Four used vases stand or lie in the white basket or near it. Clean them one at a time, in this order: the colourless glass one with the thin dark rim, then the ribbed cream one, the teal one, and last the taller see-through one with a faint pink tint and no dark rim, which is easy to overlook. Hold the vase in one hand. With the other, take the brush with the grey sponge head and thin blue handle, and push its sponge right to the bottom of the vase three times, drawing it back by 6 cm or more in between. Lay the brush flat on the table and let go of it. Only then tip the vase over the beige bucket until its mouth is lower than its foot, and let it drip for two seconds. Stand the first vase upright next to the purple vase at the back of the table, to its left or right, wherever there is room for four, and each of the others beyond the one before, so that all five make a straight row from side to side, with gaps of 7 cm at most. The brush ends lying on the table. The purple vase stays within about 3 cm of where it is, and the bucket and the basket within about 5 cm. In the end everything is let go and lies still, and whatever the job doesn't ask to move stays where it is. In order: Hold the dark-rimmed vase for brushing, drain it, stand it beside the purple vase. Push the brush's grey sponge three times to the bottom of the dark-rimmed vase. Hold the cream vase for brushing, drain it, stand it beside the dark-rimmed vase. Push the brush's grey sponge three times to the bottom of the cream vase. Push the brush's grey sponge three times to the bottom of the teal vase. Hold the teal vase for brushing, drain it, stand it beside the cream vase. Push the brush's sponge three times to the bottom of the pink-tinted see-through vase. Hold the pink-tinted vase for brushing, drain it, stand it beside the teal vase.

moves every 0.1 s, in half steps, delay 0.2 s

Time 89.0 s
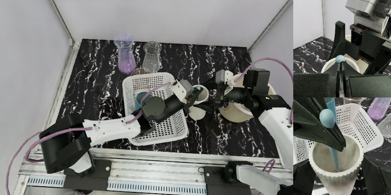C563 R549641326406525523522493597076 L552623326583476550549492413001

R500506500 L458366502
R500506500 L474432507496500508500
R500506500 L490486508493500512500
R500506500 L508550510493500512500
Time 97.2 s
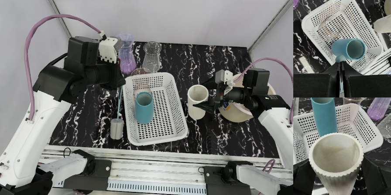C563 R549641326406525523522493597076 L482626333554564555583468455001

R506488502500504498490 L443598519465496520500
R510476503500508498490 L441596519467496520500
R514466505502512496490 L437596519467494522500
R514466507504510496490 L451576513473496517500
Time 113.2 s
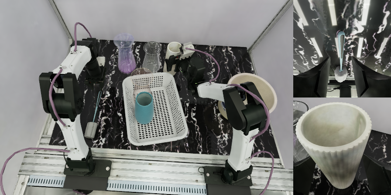C563 R538671397462513592592503538085 L441684357500600500600500495038

R524416421512498507500
R515422441512498507500
R505438438508494506500
R494458428502492504500
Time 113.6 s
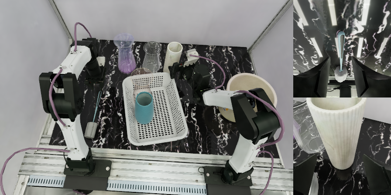C563 R542667385462513591592503538085 L441684357500600500600500495038

R490476416498490500500
R477472409498486500500
R471470407500484500500
R471478403498484500500
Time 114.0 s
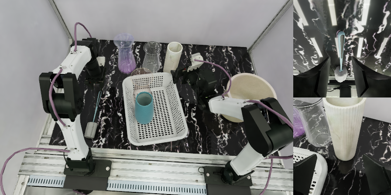C563 R541663375459513590591503541085 L441684357500600500600500495038

R478488427496488500500
R480488427498488500500
R482490425498488500500
R481496405496486498500
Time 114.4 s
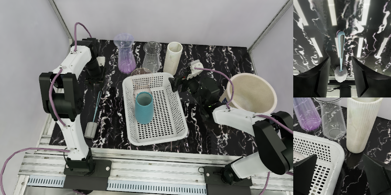C563 R537660364453513587588503547085 L441684357500600500600500495038

R479488399498486500500
R481484401500486500500
R487490405500488500500
R487498405498488498500
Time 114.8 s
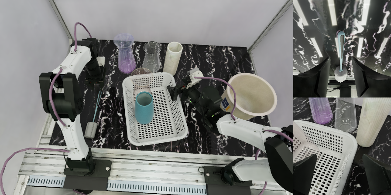C563 R534659351446513583584503554085 L441684357500600500600500495038

R485502407498488498500
R485502409496488498500
R479502411498488498500
R474502415498488498500
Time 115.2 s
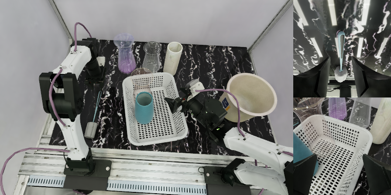C563 R529656334437511577578502563085 L441684357500600500600500495038

R470502419498490496500
R459496436500492498500
R456490454500496500500
R455488472502498502500
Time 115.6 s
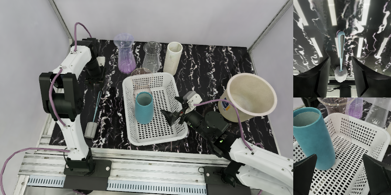C563 R522653320429509570570501571085 L441684357500600500600500495038

R459482484502500502500
R470476498
R472466505504504508500
R472466507506504510500
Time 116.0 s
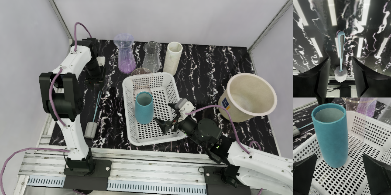C563 R516654315426511567567500574085 L441684357500600500600500495038

R470472508505504510500
R472472505506502510500
R474466507507502512500
R480464509507504512500
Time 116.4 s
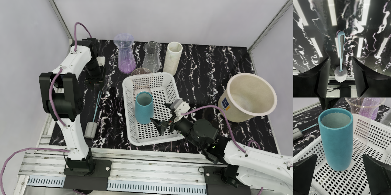C563 R512653314426510566567500574085 L441684357500600500600500495038

R491458510508504510500
R499454512510506509500
R501458512510506507500
R501460510508504508500
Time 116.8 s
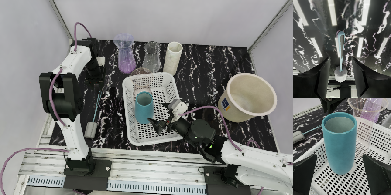C563 R510652315426508566566500575085 L441684357500600500600500495038

R501460510508504508500
R501460510508504508500
R500462508508504508500
R500462508508504508500
R500462508508504508500
R500462508508504508500
R500462508508504508500
R500464508508504508500
R502474506506502506500
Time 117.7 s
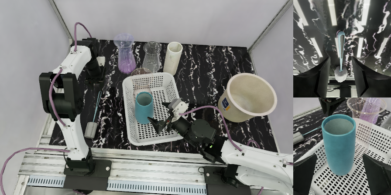C563 R510650315426506567567500574085 L441684357500600500600500495038

R502488504
hold
hold
hold
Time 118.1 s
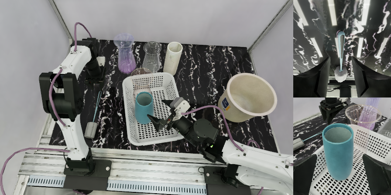C563 R510647316426502568568500574085 L441684357500600500600500495038

R492494504502502502500 L500520500500502500500
R487486511504502504500 L498542500500504500500
R477488517 L496564498500506500500
R471498521 L494586494498508500500
R469514526 L496588494498508500500
R469520528 L496580502500506500500
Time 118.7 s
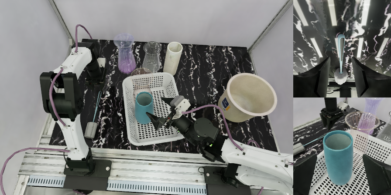C563 R508643318427498568568500573085 L440689356500600498600500494038

R471518529 L496568504504506500500
R472518531 L496562506504504500500
R476520531 L496552500
R477522529 L496542500
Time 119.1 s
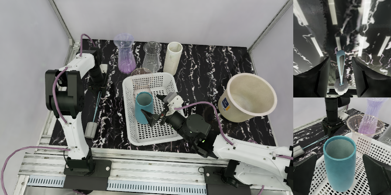C563 R503644321427498568568500573085 L440699356500600498600500493038

R479524527 L496530498
R479524523 L496522496
R479524523 L496524496500504500462
R479526523 L496528496500504500462
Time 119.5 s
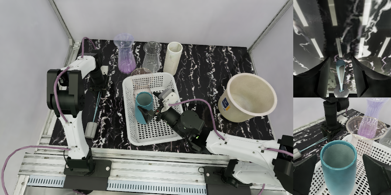C563 R500646324428498569569500572085 L440701356500600498600500493038

R483526521 L496514506506504500474
R485524519 L495502516510502501500
R490528506496496494500 L495502516510502501500
R494530496494496492500 L495502516510502501500
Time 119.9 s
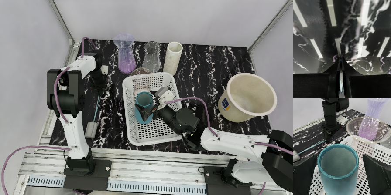C563 R498647327428498570570500572085 L441701357501600499600498493001

R496530494494496492500 L495504516510502501500
R496530496494496492500 L495504516510502501500
R498530496494496492500 L494488508506502502500
R498530496494496492500 L494472500502502502500
R496530496494496492500 L494454498
R496530496494496492500 L494442498
R498530496494496492500 L496434498
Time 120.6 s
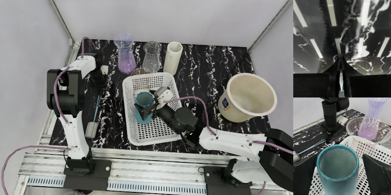C563 R497647327428498569569500572085 L441701357501600499600499493001

R498530496494496492500 L498440492
R496530496494496492500 L497440490
R498530496494496492500 L497444490
R498530496494496492500 L497446490
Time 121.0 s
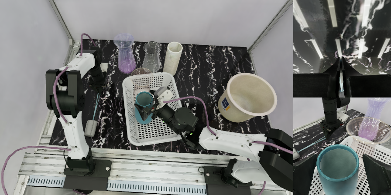C563 R497647327428498569569500572085 L441697358500600500600500493001

R498530496494496492500 L498450492
R498530496494496492500 L497462490
R498530496494496492500 L497474490
R498530496494498492500 L495482490500502500500
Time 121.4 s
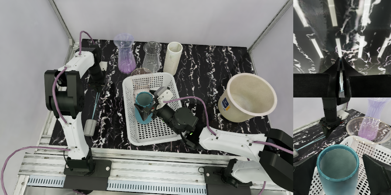C563 R497648327428498569569500572085 L441694358500600499600500493001

R498526498494498494500 L495486490
R500522500496500494500 L495484490
R500518500 L497484490
R500516500 L497484490
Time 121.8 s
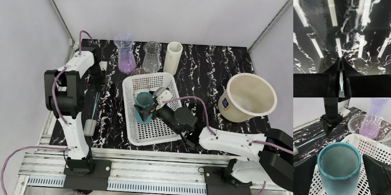C563 R497649327427501568568499573085 L441694358500600499600500493001

R500514500 L497484490
R500514500 L497484490
R500514500 L497484490
R500514500 L497486490
R500514500 L497486490
R500512500 L497490490
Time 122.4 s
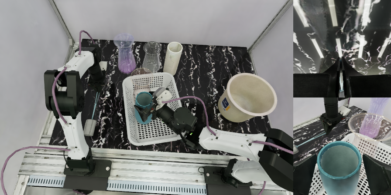C563 R497649327427501568568499573085 L440693358500600500600500493001

R500512500 L497496488
R500508500 L497500488
R500506500 L497500488
R502506500 L497500488
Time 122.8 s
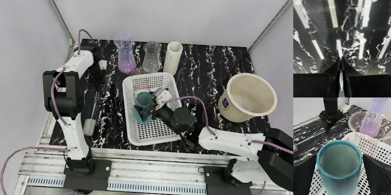C563 R497650327427502568568499573085 L440692358500600501600500492001

R500506500 L497500488
R500506500 L497500488
R500506500 L497500488
R502506500 L497498490
R502504500 L498498494
R502504500
R502504500
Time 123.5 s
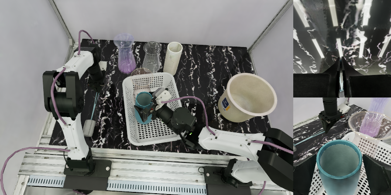C563 R497650327427502568568499573085 L440692357500600499600500492001

R502504500
R502504500
R502504500 L510482494504504496500
R500504500 L519466489510508492500
R504502500 L529440486517512487500
R506500498502502500500 L540420490523514485500
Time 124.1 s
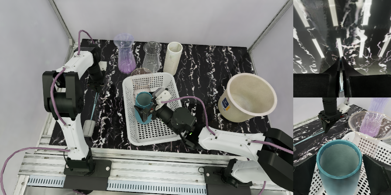C563 R497651327427502568568499573085 L440691355500600500600500491001

R506500498 L540436496521512487500
R506500498 L542438492519512485500
R506500498 L545442484515514485500
R504500498 L543454484511512485500
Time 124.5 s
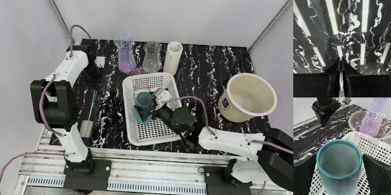C563 R497651327427502568568499573085 L442678354504599512599497487001

R500496500502500500460 L545442482513512485500
R494492504502500502460 L547434482517514483500
R494492506502500502460 L543448482513512485500
R494484502504500504460 L545440484517514483500
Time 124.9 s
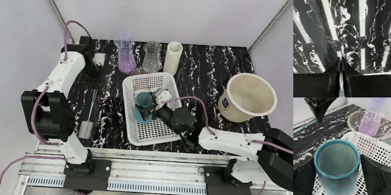C563 R497651327428502569569498573075 L446669350510598519598494483001

R494474502504500506460 L547436488519514483500
R494472502504500508490 L544448492515514485500
R496474502504500508490 L546440496519514485500
R494474502504500508490 L548430502523514483500
